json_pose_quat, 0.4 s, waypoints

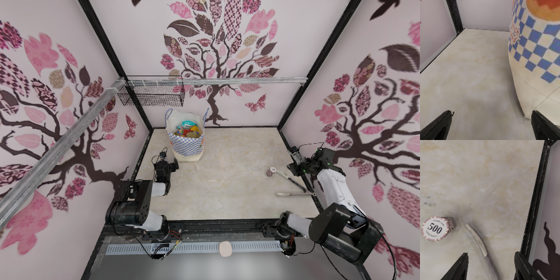R 291 -427 138, 58 -1 -81, 31 -92 23, 52. L 379 339 69, 90 19 -39, 21 -98 -2, 94. Camera -55 63 798, 64 -1 -77, -2 -100 0
{"right": {"position": [0.291, -0.427, 0.138], "rotation": [0.065, 0.934, 0.185, 0.298], "gripper": 0.052}, "left": {"position": [0.379, 0.339, 0.069], "rotation": [0.064, -0.831, -0.082, -0.547], "gripper": 0.094}}

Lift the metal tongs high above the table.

{"right": {"position": [0.238, -0.470, 0.095], "rotation": [-0.020, 0.930, 0.352, 0.105], "gripper": 0.051}}
